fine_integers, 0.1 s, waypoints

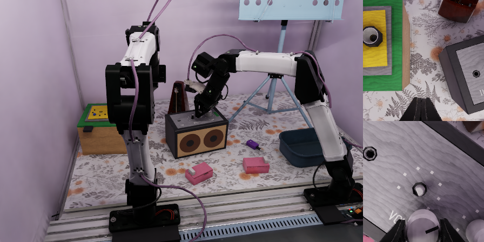R 335 75 161, 27 29 -92, 73 -68 0, 23. L 329 252 274, 50 -5 -86, -11 -99 0, 0. Camera -568 289 688, 84 -13 -52, -15 -99 1
33470,7518,16076,-26868,-11638,-5495,2323,32932,25150,27418,30039,-1669,8132,0

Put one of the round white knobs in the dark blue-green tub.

32914,1265,18030,-27708,-9400,-6461,1872,32933,25148,27435,29938,-1815,8187,0
